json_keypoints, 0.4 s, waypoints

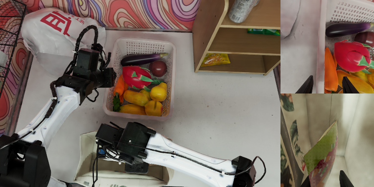R 124 47 154, -4 -5 -100, 100 -2 -4, 35. L 426 174 141, 55 -27 -79, -8 -96 27, 44. Camera 32 44 905, 39 1 -92, 4 -100 1
{"right": {"points": [128.7, 53.1, 273.6, 96.7, 47.4, 154.9, 151.4, 46.3, 152.9]}, "left": {"points": [359.3, 206.1, 236.1, 423.2, 143.3, 150.0, 428.1, 204.6, 132.7]}}

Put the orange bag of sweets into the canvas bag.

{"right": {"points": [131.9, 49.9, 269.5, 96.1, 44.5, 151.7, 152.0, 42.9, 148.1]}, "left": {"points": [359.4, 206.0, 236.0, 423.3, 142.6, 150.3, 428.4, 205.1, 132.6]}}
